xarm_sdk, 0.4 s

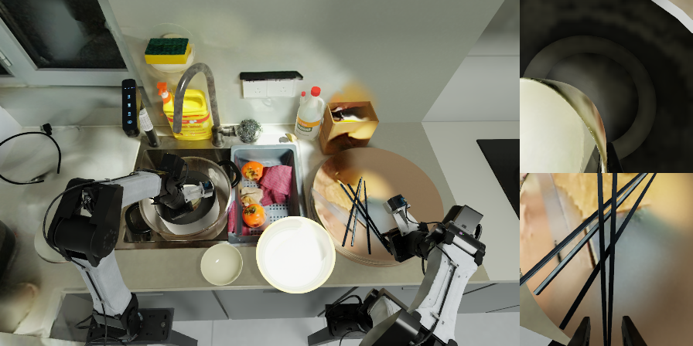R 189 -371 317, 51 20 -84, 37 -93 0, 28. L 346 205 176, 15 -17 -97, -93 -37 -8, 6. Camera -89 -13 1059, 54 -2 -84, -2 -100 1
right.set_servo_cartesian([188.9, -371.4, 317.4, -179.8, -33.2, 21.4])
right.set_gripper_position(253)
left.set_servo_cartesian([346.2, 204.8, 176.0, -175.5, -12.4, -69.1])
left.set_gripper_position(55)

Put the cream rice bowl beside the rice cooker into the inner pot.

right.set_servo_cartesian([189.0, -371.4, 317.4, -179.9, -33.2, 21.4])
right.set_gripper_position(257)
left.set_servo_cartesian([337.2, 196.8, 158.3, -177.9, -14.5, -70.5])
left.set_gripper_position(268)
